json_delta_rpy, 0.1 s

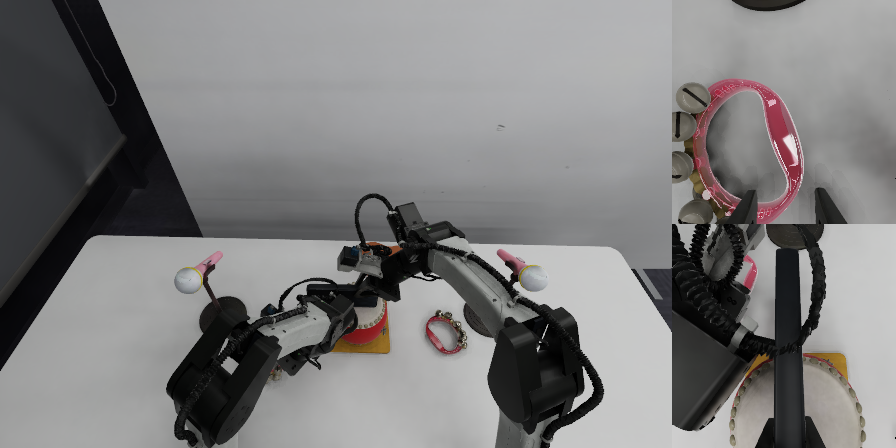R 359 4 175, -2 66 -75, 100 1 -1, 15. L 269 175 33, 16 53 -83, 81 -55 -19, 35. Camera -50 38 840, 67 2 -74, 3 -100 0

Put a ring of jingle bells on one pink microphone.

{"right": {"grip": 0.00}, "left": {"position": {"x": 0.5, "y": 1.4, "z": -2.4}}}
